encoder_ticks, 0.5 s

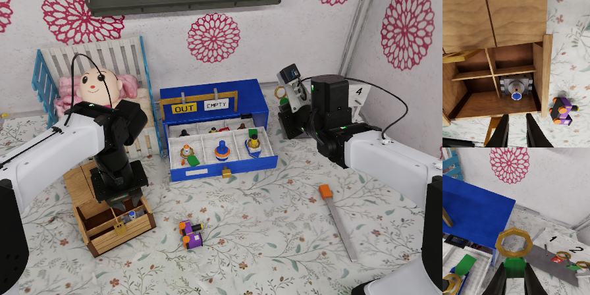R joints 6 83 53 3 -1 -15, 442 -256 201, 89 11 -44, 23 -95 23, 21. L joints -28 110 91 -72 1 -43, 309 130 102, -2 0 -100, 25 -97 -1, 21. Camera -119 2 745, 65 -12 -76, -18 -98 0
2117,2993,2654,2084,2038,1872,21,1728,3301,3078,1228,2063,1554,21

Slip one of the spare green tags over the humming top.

2211,3060,2902,1611,2018,1808,9,1728,3301,3078,1228,2063,1554,21
